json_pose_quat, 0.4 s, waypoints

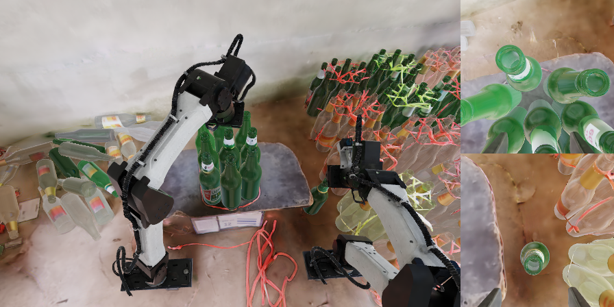R 248 -308 114, 55 -3 -83, -6 -100 0, 56. L 360 41 287, 49 -9 -87, -19 -98 -1, 50. Camera -132 43 827, 56 -1 -83, -5 -100 -3
{"right": {"position": [0.248, -0.308, 0.114], "rotation": [0.009, 0.957, -0.029, 0.288], "gripper": 0.056}, "left": {"position": [0.360, 0.041, 0.287], "rotation": [0.021, 0.962, -0.092, 0.258], "gripper": 0.050}}

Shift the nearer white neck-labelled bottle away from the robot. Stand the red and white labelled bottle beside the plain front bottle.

{"right": {"position": [0.258, -0.307, 0.093], "rotation": [0.016, 0.939, -0.043, 0.340], "gripper": 0.055}, "left": {"position": [0.330, 0.042, 0.297], "rotation": [0.036, 0.958, -0.152, 0.239]}}
